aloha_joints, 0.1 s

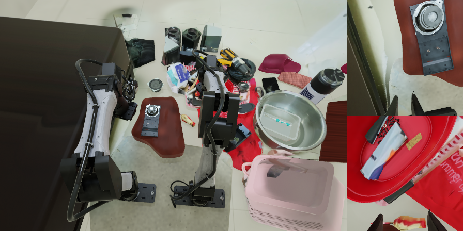R joints -1 116 87 -45 8 47, 448 -166 143, 28 -13 -95, -74 -66 -13, 49. L joints 9 78 72 -75 5 23, 254 160 257, 18 -6 -98, -26 -97 1, 14. Camera -96 -40 917, 48 3 -88, 7 -100 0
[0.153, 1.355, 1.253, -1.301, 0.087, 0.408, 0.15, -0.022, 2.029, 1.521, -0.782, 0.132, 0.814, 0.53]

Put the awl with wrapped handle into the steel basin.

[0.153, 1.355, 1.253, -1.301, 0.087, 0.408, 0.15, -0.083, 2.021, 1.497, -0.823, -0.160, 0.145, 0.53]
